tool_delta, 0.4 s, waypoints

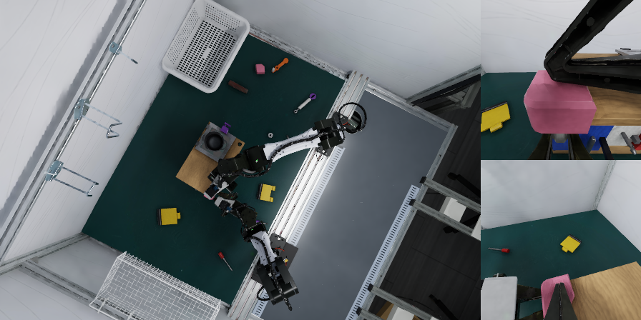R -110 1151 -72, -63 46 -62, -71 -2 71, 0. L -107 1229 -78, -85 11 51, 52 0 86, 18. Camera 1378, 0 100 4, 100 0 0

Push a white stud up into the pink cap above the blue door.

R488498502501495502500 L512500499500501500482
